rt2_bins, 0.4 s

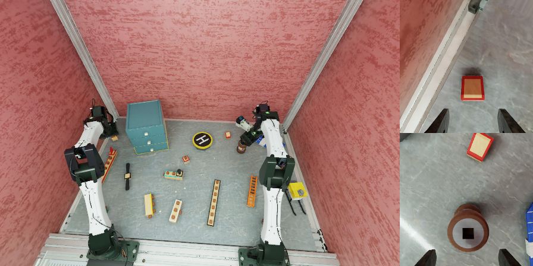R 530 -272 116, 22 24 -95, 72 -69 -1, 64. L 558 503 76, 44 22 -87, 45 -89 1, 51. Camera -78 -48 896, 63 3 -77, 6 -100 1

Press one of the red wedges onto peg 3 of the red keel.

0 128 128 128 128 128 128 80 133 131 110 128 129 130 120
